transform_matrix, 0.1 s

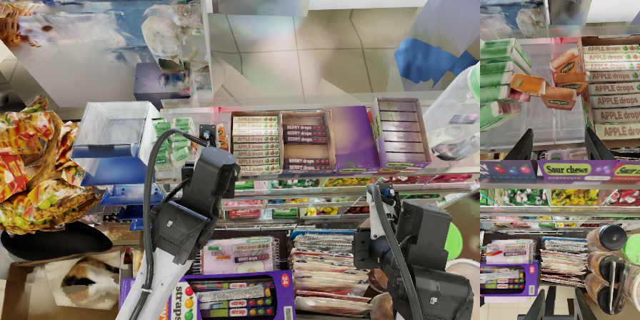R 276 -257 460, 50 0 -87, 0 -100 0, 27. L 435 43 466, 75 -4 -66, -5 -100 0, 49. Camera 140 -11 1132, 41 -1 -91, -3 -100 -1
right matrix: 0.867 0.004 0.498 0.276 0.005 -1.000 -0.001 -0.257 0.498 0.003 -0.867 0.460; gripper: 0.027
left matrix: 0.661 -0.054 0.748 0.435 -0.035 -0.999 -0.042 0.043 0.749 0.002 -0.662 0.466; gripper: 0.049

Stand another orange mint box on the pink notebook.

right matrix: 0.867 0.005 0.498 0.276 0.006 -1.000 0.000 -0.258 0.498 0.003 -0.867 0.460
left matrix: 0.660 -0.055 0.749 0.440 -0.036 -0.998 -0.041 0.042 0.751 0.000 -0.661 0.466; gripper: 0.048
